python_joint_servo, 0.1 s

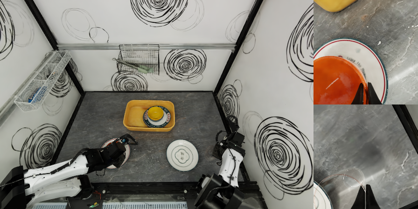R joints -39 58 35 -47 -6 -6, 174 -421 72, 31 -13 -94, -51 -86 -6, 5. L joints -56 59 30 -35 -18 -17, 175 146 70, 49 -16 -86, -52 -84 -15, 6. Camera -133 -57 883, 65 -1 -76, -1 -100 1
right.servo_j([-0.688, 1.019, 0.602, -0.827, -0.102, -0.102])
right.gripper.move(0.005)
left.servo_j([-0.983, 1.035, 0.525, -0.609, -0.319, -0.289])
left.gripper.move(0.006)

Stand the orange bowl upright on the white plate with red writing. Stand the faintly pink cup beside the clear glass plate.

right.servo_j([-0.691, 1.020, 0.598, -0.820, -0.114, -0.107])
right.gripper.move(0.000)
left.servo_j([-0.986, 1.049, 0.526, -0.618, -0.326, -0.305])
left.gripper.move(0.000)
